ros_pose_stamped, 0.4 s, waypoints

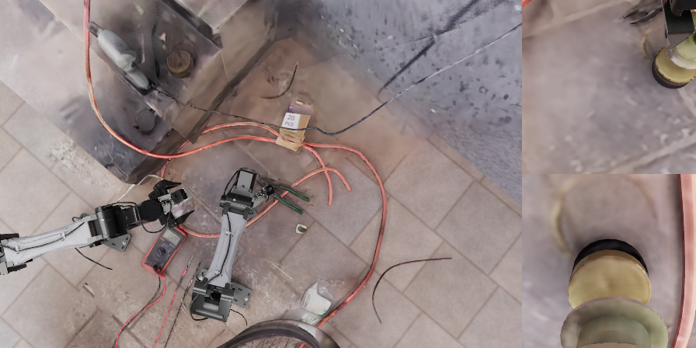R 298 -183 97, -1 0 -100, -62 -79 1, 57. L 246 -13 192, 53 -45 -72, -65 -76 0, 91. Camera 339 -234 1205, 7 3 -100, 41 -91 0
right_pose: {position: {x: 0.2981, y: -0.1828, z: 0.0975}, orientation: {x: 0.945, y: -0.326, z: -0.006, w: 0.005}}
right_gripper: {position: 0.0575}
left_pose: {position: {x: 0.2458, y: -0.0127, z: 0.1915}, orientation: {x: 0.869, y: -0.323, z: 0.352, w: 0.128}}
left_gripper: {position: 0.0913}

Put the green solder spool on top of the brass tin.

right_pose: {position: {x: 0.2999, y: -0.1820, z: 0.0655}, orientation: {x: 0.946, y: -0.325, z: -0.007, w: 0.005}}
right_gripper: {position: 0.0416}
left_pose: {position: {x: 0.2453, y: -0.0121, z: 0.1906}, orientation: {x: 0.871, y: -0.320, z: 0.352, w: 0.125}}
left_gripper: {position: 0.0920}
